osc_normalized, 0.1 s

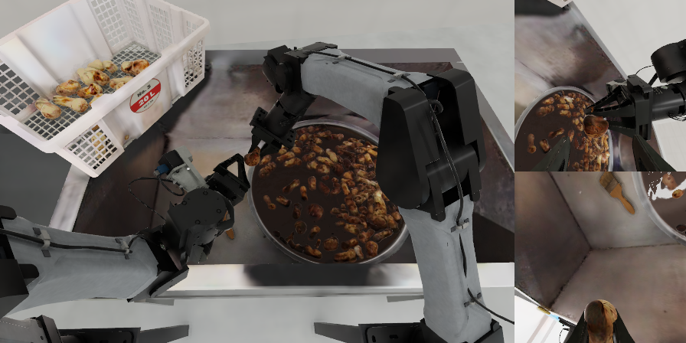R 386 -12 21, -23 49 -84, -38 -84 -39, 19. L 317 38 81, 92 -27 -28, 7 -58 81, 57. Camera 56 -4 552, 47 -2 -88, -2 -100 1

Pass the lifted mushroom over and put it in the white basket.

[0.003, 0.008, 0.016, 0.007, 0.006, 0.001, 0.63, 0.006, -0.005, -0.008, 0.000, 0.000, 0.000, -0.24]
